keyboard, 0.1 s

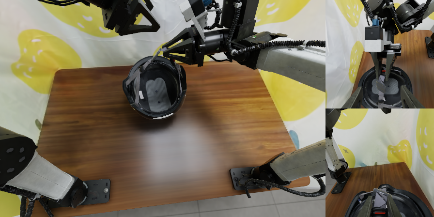R 23 295 316, -98 15 -12, -9 15 98, 21. L -17 192 302, 76 59 26, 25 9 -96, 55. Camera 580, 4 90 43, 100 -4 0

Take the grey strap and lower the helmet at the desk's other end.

R> d20 r4 w1 e4 x21 L> a2 r3 s1 x1
